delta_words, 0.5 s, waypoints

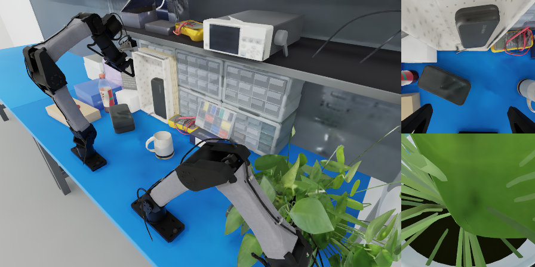R 248 605 362, 46 46 76, 86 -2 -51, 92. L -333 353 996, 32 89 33, 73 -1 -69, 92. Camera 663, 0 57 82, 100 0 0

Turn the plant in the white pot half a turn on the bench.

R right 9 up 11 away 80 tipaway 2 ccw 18 tipleft 4 close 1 L right 0
